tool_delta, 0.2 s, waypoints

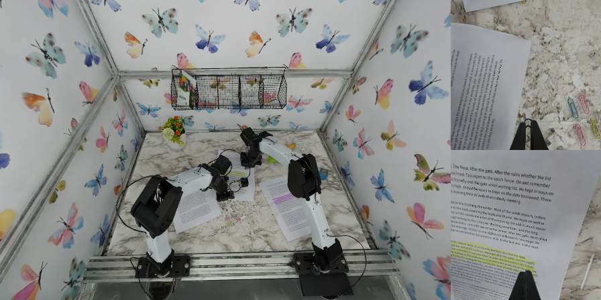R 115 826 563, -17 98 8, 99 17 2, 3. L 32 808 388, 47 88 0, 8 -4 -100, 7. Camera 873, 0 77 63, 100 0 0

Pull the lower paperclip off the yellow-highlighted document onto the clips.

R500500500500500500499 L528532529519503474493
